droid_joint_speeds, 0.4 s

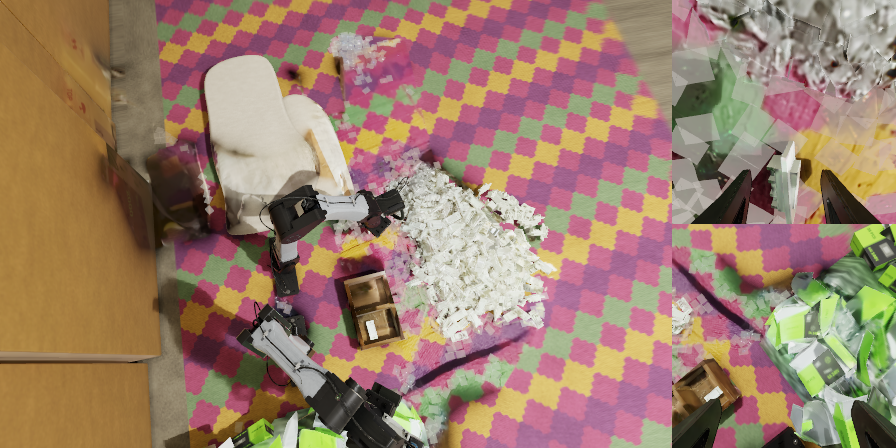R joints -52 76 98 -84 -7 -11, 184 -335 313, 38 -29 -88, -62 -78 -1, 92. L joints 11 98 55 -35 -4 -24, 316 210 24, 19 11 -98, 58 -81 2, 51. Camera 107 -188 1292, 6 32 -95, 98 -20 0

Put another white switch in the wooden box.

[0.00, 0.00, 0.00, 0.00, 0.00, 0.00, 0.00, 0.00, 0.00, 0.00, 0.00, -0.01, 0.01, 0.44]
